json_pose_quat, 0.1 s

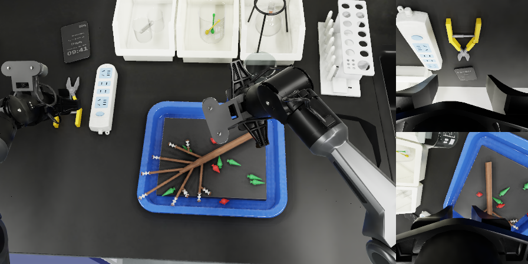R 378 -27 188, 39 28 -88, -82 -34 -47, 30. L 439 389 124, 70 3 -71, -4 100 0, 73. Camera -7 10 850, 45 5 -89, 4 -100 -4
{"right": {"position": [0.378, -0.027, 0.188], "rotation": [0.228, -0.813, 0.528, -0.089], "gripper": 0.030}, "left": {"position": [0.439, 0.389, 0.124], "rotation": [0.379, -0.021, 0.925, 0.008], "gripper": 0.073}}

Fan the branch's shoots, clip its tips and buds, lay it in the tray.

{"right": {"position": [0.388, -0.029, 0.196], "rotation": [0.250, -0.803, 0.533, -0.096]}, "left": {"position": [0.439, 0.390, 0.124], "rotation": [0.378, -0.023, 0.925, 0.008], "gripper": 0.074}}
